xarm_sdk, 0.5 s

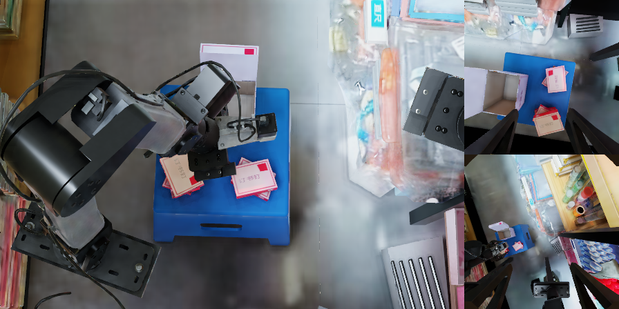R 277 -175 783, 46 0 -89, -1 -100 0, 92. L 238 94 413, 20 -34 -92, -89 -46 -2, 78. Camera -9 0 1459, 22 7 -97, 34 -94 1
right.set_servo_cartesian([277.1, -175.4, 783.2, -179.9, -27.1, -0.4])
right.set_gripper_position(850)
left.set_servo_cartesian([237.6, 93.6, 413.5, -178.6, -22.9, -63.2])
left.set_gripper_position(724)

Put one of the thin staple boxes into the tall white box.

right.set_servo_cartesian([277.0, -175.4, 783.3, -179.9, -27.1, -0.4])
left.set_servo_cartesian([208.1, 55.9, 351.2, -181.1, -40.1, -55.7])
